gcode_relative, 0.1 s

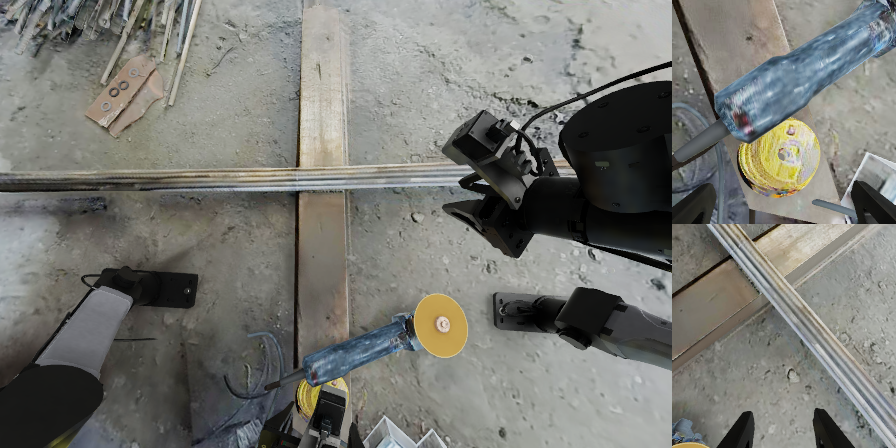R 165 -150 217, 30 46 -83, 83 -55 -1, 40. L -159 20 132, 33 -11 -94, -24 -97 3, 91. Camera 61 0 564, 17 3 -99, 6 -100 -3

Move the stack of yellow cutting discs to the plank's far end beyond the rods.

T1 G91 G1 X0.0 Y0.0 Z0.0 A0.0 B0.0 C0.0 S40.2
T2 G91 G1 X0.0 Y-0.1 Z-2.0 A0.3 B-0.1 C-0.1 S91.7
